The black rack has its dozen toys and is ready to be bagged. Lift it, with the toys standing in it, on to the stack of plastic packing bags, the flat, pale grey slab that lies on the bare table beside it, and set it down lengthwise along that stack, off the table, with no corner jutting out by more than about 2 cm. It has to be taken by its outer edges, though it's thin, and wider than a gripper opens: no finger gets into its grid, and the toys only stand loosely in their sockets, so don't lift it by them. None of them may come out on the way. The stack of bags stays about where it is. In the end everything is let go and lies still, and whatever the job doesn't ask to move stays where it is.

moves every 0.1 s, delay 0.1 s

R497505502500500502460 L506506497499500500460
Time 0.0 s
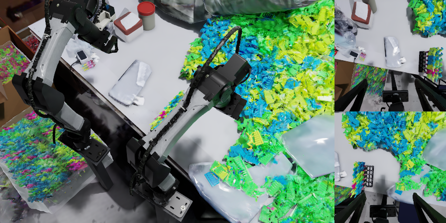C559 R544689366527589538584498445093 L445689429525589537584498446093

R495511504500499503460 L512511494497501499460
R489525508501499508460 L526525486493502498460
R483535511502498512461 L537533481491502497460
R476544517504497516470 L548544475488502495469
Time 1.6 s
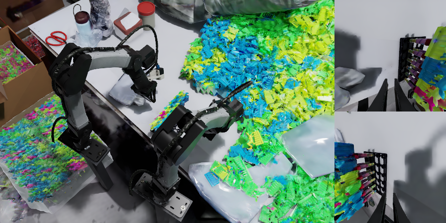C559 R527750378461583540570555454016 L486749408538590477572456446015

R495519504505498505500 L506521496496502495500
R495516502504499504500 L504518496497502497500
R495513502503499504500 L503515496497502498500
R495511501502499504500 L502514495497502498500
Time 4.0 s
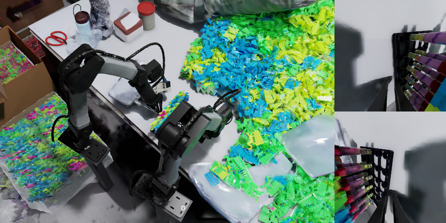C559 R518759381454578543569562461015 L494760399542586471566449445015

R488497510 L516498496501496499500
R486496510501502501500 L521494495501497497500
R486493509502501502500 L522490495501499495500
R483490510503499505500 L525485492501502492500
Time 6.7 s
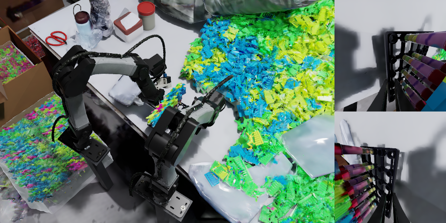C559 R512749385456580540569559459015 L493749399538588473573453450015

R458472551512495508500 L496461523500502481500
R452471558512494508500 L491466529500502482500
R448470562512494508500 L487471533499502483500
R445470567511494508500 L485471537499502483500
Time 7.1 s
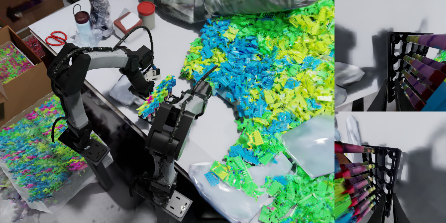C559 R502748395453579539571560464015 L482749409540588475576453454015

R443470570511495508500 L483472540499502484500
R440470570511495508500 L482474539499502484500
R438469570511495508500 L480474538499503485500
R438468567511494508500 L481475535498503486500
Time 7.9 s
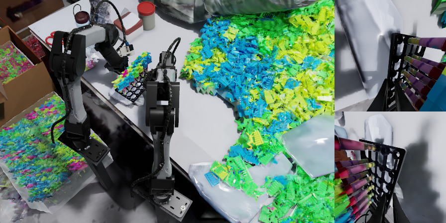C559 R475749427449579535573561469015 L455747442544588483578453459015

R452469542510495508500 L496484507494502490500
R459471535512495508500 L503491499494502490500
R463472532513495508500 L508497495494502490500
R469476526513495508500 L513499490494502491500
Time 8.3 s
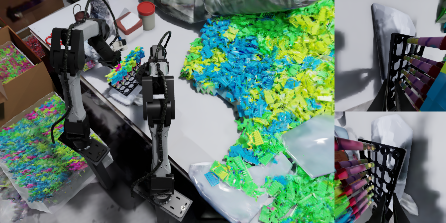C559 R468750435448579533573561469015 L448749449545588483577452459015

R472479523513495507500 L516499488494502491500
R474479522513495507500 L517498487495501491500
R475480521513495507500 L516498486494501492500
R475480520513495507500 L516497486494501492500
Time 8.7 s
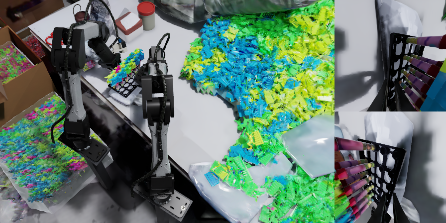C559 R467754435448580531573560467015 L447753449545587482577451458015

R475478520513495507500 L516495486494501492500
R475478519513495507500 L516493486494501492500
R475477519513495507500 L516492486494500492500
R475477519513495507500 L516492486494500492500
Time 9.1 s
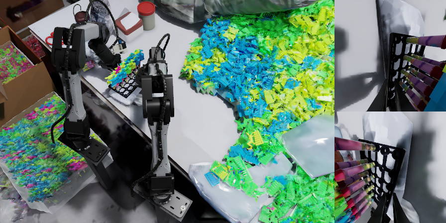C559 R467755435448580531573560467015 L447754450545587482577452458015

R475477519513495507500 L516492485493500492500
R475477519513495507500 L516492485493500492500
R475477519513495507500 L516492485493500492500
R475477518513495507500 L516491485493500492500
R475477518513495507500 L516491485493500492500
R481472517512499505500 L513490490495502494500
R486467515512502504500 L510488495497503496500
R494468512511505503500 L503487500498504497500
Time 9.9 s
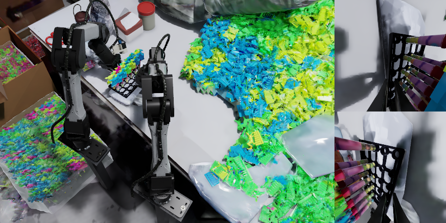C559 R467755435448580532573560467015 L447754450545587482577452458015

R501468509510507501500 L497487504499505498500
R509470505509508501500 L492485506500506498500
R517472501507509500500 L487484508500506499500
R521469496506509499500 L481479509499506499500
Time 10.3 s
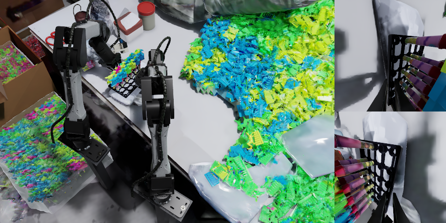C559 R468755433450579535571561465015 L447753451545587479574450454015

R523467492505509498500 L476476509498506500500
R521457489505507499500 L473467505498505501500
R516449486505504499500 L471460499498504502500
R512444485504502499523 L472453493497503502523
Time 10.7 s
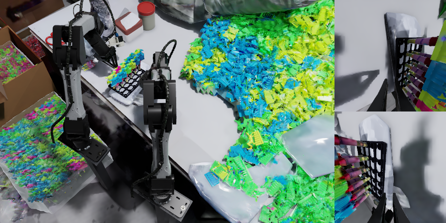C559 R474751428453580537570559460015 L441748456545586478571450450015

R510443482503501499523 L473449490497503502523
R507445483502501499531 L477450488497502502531
R506446486503500499519 L481455485499500502519
R504455494504500500510 L488469484499500501511
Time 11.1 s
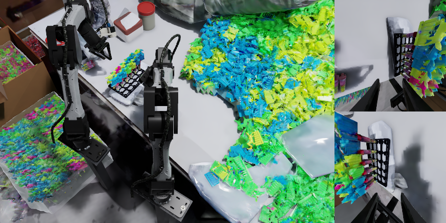C559 R476740422454581537569558458051 L434736458545587479571451449050

R504463500506500500500 L493476484
R503472503506500500500 L495477487
R502474504506500500500 L496478488
R501473506507500500500 L496478489
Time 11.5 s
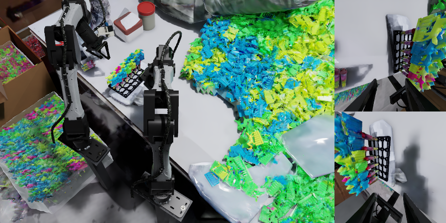C559 R477736420454582535569557457056 L432735456545586477570450449056

R501473507508500500500 L496478489
R501475507508500500500 L497480489
R501481506506500500500 L498485489
R500491504503500500500 L499492490495500501500
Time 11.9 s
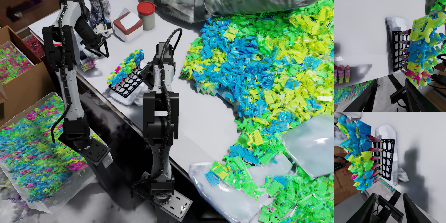C559 R477730421455580539570559459056 L432731456544588481571453447056

R500499502 L500497490494500500500
R500503500 L500499490493500500500
R500503500 L501500488493500500500
R500503500 L501500488492500500500
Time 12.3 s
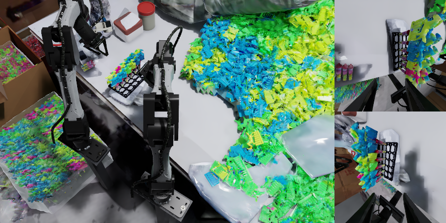C559 R477728422455579541570560461056 L431729457543589483571455446056

R500503500 L501500488492500500500
R500503500 L501500488493500500500
R500503500 L501500488492500500500
R500503500 L501500488492500499500
R500503500 L501500488492500499500
R500503500 L501500487492500499500
R499503500 L501500487492500499500
R499503500 L501498487493500499500
R499503500 L501497487493500499500
R499502500 L501497487493500499500
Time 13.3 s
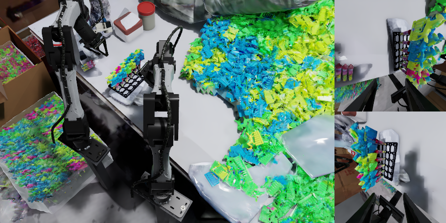C559 R477729422455579541570560461056 L431730457543588482571455446056

R499501499 L501497487493500499500
R500500499 L501497487493500499500
R499500500 L501497487493500499500
R500500499 L501497487494500499500
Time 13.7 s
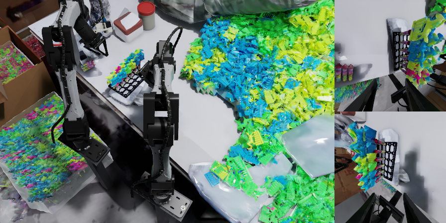C559 R477729422455579540570560460056 L431730457543588482571455446056

R499500499 L501497487493500500500
R500500499 L501497487494500500500
R500500499 L501497487494500500500
R500500500 L501497487494500500500
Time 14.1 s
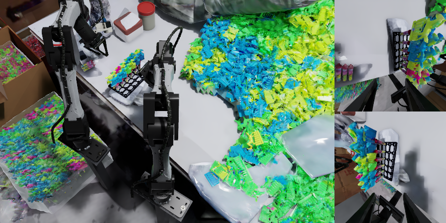C559 R477729422455579540570560460056 L431730457543588482571455446056

R500500500 L501497487493500500500
L501497487493500499500
L501497487493500500500
L501497487493500500500
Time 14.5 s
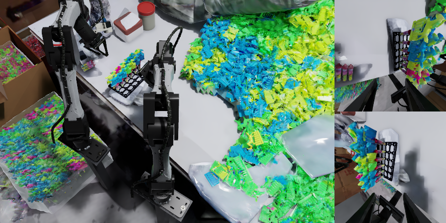C559 R477729422455579540570560460056 L431730457543588482571455446056

L501497487493500499500
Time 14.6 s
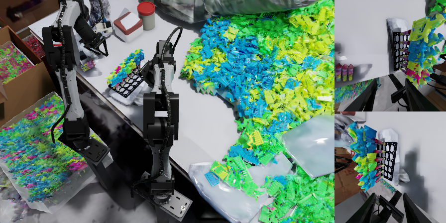C559 R477729422454579540570560460056 L431730457543588482571455446056

done
